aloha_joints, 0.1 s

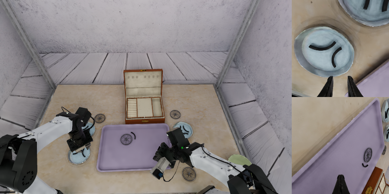R joints 29 71 29 -18 -28 -114, 200 -108 64, 16 62 -77, 45 64 62, 0. L joints -14 93 58 -58 0 -49, 250 242 56, -4 2 -100, 57 -82 -4, 24. Camera -120 -51 869, 66 -2 -75, -1 -100 1
[-0.251, 1.617, 1.009, -1.004, -0.004, -0.849, 0.26, 0.499, 1.243, 0.509, -0.310, -0.497, -1.991, 0.00]

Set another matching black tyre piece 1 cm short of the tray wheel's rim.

[-0.205, 1.559, 0.950, -0.955, 0.008, -0.750, 0.26, 0.499, 1.243, 0.509, -0.310, -0.497, -1.991, 0.00]
